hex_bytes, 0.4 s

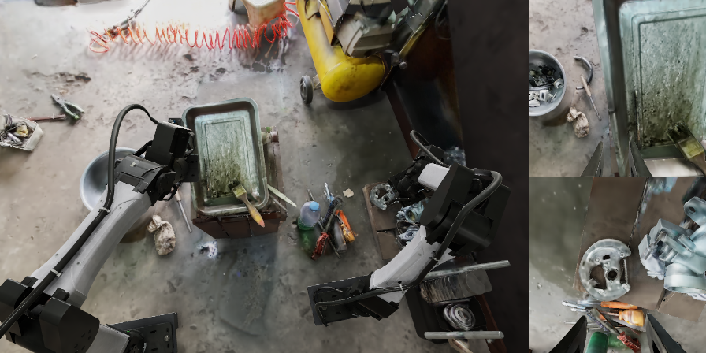R 445 918 251, 18 98 6, 40 -1 -92, 52. L -205 694 265, -2 89 45, 100 1 2, 22. Camera 1156, 0 95 32, 100 0 0

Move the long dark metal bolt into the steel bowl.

80080080080080080071673D92391082A8307B9C0E
